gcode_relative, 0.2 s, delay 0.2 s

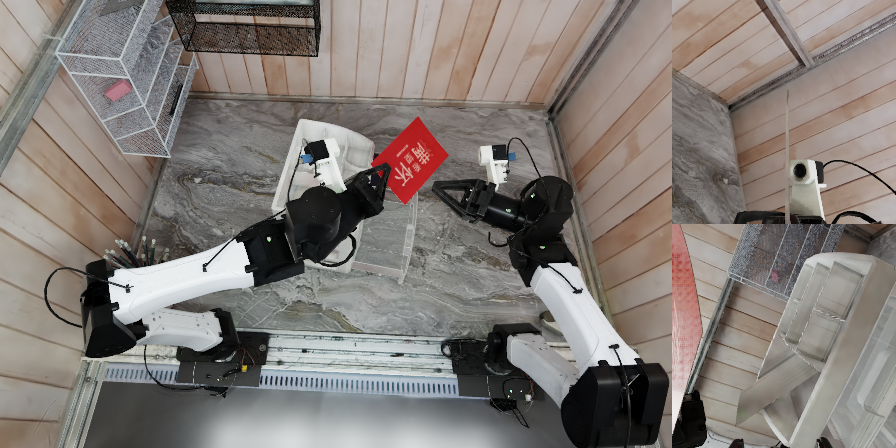R 257 -134 289, 40 92 -2, 36 -17 -92, 32. L 234 -19 371, 80 -60 -5, -27 -43 86, 2. Camera -166 42 934, 47 2 -88, 4 -100 0

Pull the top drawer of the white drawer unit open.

T1 G91 G1 X9.6 Y7.7 Z-30.4 A-9.3 B-13.2 C6.6 S31.0
T2 G91 G1 X-7.9 Y3.0 Z3.4 A15.7 B-9.9 C-2.0 S0.0
